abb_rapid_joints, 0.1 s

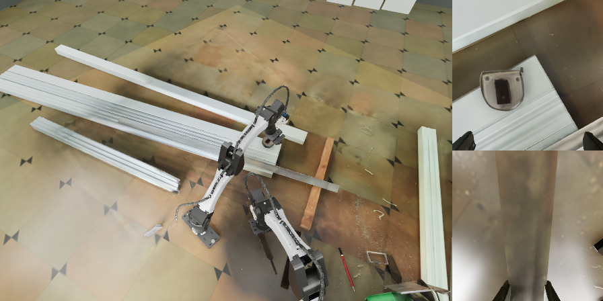R joints 66 127 108 -73 0 3, 170 89 57, -1 -3 -100, 89 -45 0, 29. L joints 6 138 148 -77 5 11, 540 345 162, 38 -4 -92, -10 -100 0, 93. Camera -164 -40 1095, 41 42 -81, 72 -70 0
T_ROB_R: MoveAbsJ [66.4,127.3,108.3,-72.7,0.0,3.3], vmax, fine, tool0;
T_ROB_R: g_MoveTo 28.6;
T_ROB_L: MoveAbsJ [6.3,138.5,147.8,-76.9,4.8,10.9], vmax, fine, tool0;
T_ROB_L: g_MoveTo 92.6;

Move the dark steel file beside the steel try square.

T_ROB_R: MoveAbsJ [67.8,130.5,110.7,-71.2,0.0,4.6], vmax, fine, tool0;
T_ROB_R: g_MoveTo 0.0;
T_ROB_L: g_MoveTo 93.2;
